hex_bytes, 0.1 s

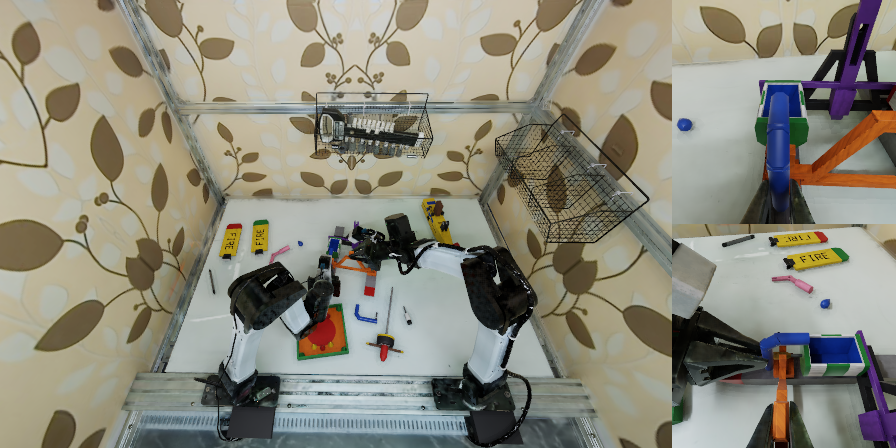R 37 750 492, -84 50 20, 22 -1 97, 8. L -41 809 480, 17 26 95, 99 -1 -17, 11. Camera 871, -2 77 64, 100 2 0

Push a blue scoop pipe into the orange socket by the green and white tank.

800800800800800800FFF800800800800800800FFF
